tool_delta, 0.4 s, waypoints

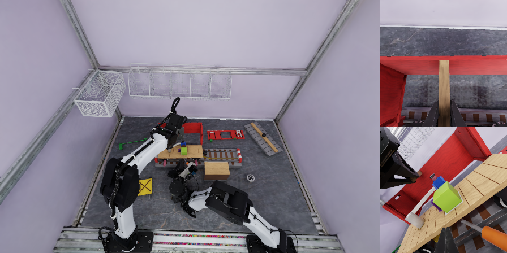R -45 764 399, 3 0 100, 72 70 -2, 0. L -79 690 543, -2 71 70, 100 1 3, 12. Camera 859, 1 77 64, 100 -1 0

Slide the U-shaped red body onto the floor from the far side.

R495504497500499502501 L504503497499501500488
